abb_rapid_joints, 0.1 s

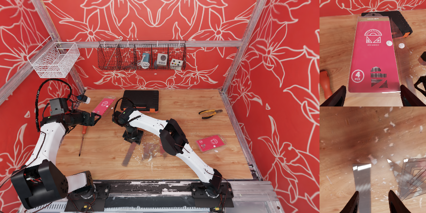R joints 59 143 132 -83 -1 74, 243 93 49, -3 -4 -100, -28 -96 4, 45. L joints 17 67 56 -40 32 21, 316 309 207, 68 -35 -64, -33 -93 15, 80. Camera -197 -51 848, 67 0 -74, -1 -100 0
T_ROB_R: MoveAbsJ [58.6,142.8,131.9,-82.5,-0.6,74.2], vmax, fine, tool0;
T_ROB_R: g_MoveTo 45.4;
T_ROB_L: MoveAbsJ [17.3,66.9,56.3,-39.9,31.8,21.4], vmax, fine, tool0;
T_ROB_L: g_MoveTo 79.8;

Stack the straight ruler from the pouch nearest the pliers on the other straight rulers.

T_ROB_R: MoveAbsJ [59.2,136.7,129.5,-83.8,-0.7,74.7], vmax, fine, tool0;
T_ROB_R: g_MoveTo 46.0;
T_ROB_L: g_MoveTo 38.8;
